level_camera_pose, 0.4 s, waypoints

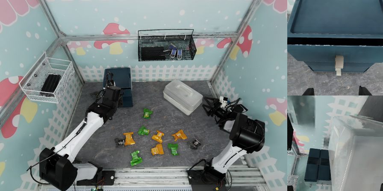R 411 739 535, -59 9 80, 20 98 4, 90. L -170 640 499, -9 59 81, 99 1 11, 47. Camera 883, 0 78 63, 100 0 0
R603685384441509580520598504090 L457660375491559581599501511047

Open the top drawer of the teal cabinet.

R603685383441509580521598504090 L457661375491559580599501511046
